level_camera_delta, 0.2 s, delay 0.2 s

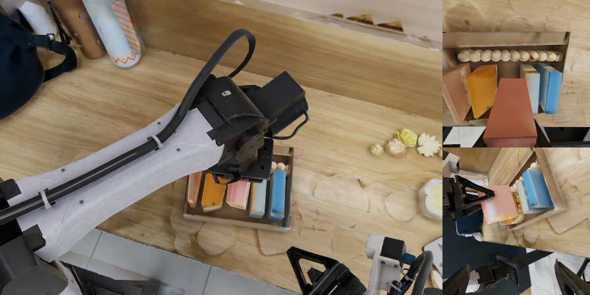R 128 531 22, -51 53 68, 49 83 -27, 92. L 36 561 187, 12 99 9, 98 -11 -15, 34. Camera 704, 0 93 38, 100 0 0

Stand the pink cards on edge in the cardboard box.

R500500500500500500501 L504558506491498511466
